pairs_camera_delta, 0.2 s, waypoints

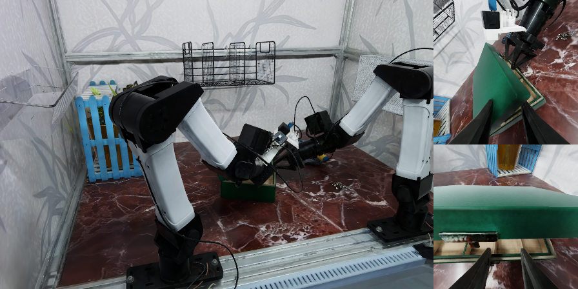R 199 58 999, -85 36 39, 22 -43 87, 45. L 124 59 862, 31 3 95, 69 68 -25, 47. Camera 530, 0 -91 -40

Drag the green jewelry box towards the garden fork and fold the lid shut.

R: position x=+25 y=-5 z=-17 rotation rx=-3.1 ry=+1.0 rz=-2.3 grip=-1 | L: position x=-5 y=-12 z=+12 rotation rx=+9.1 ry=-8.3 rz=+3.4 grip=-1
